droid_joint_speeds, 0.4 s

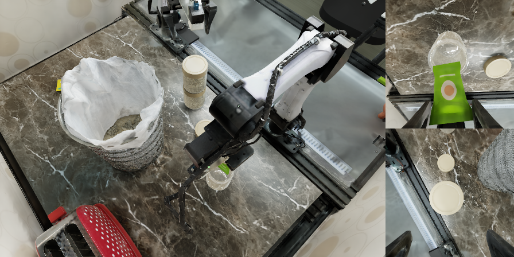R joints 69 89 108 -88 3 5, 121 -15 301, 17 32 -93, 89 -46 1, 93. L joints -3 93 86 -90 0 2, 255 289 183, -12 0 -99, -7 -100 1, 53. Camera 479 406 792, -30 -34 -89, -75 66 0

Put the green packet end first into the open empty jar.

[0.00, 0.00, 0.00, 0.00, 0.00, 0.00, 0.00, -0.01, 0.12, 0.03, -0.01, 0.02, 0.00, 0.49]
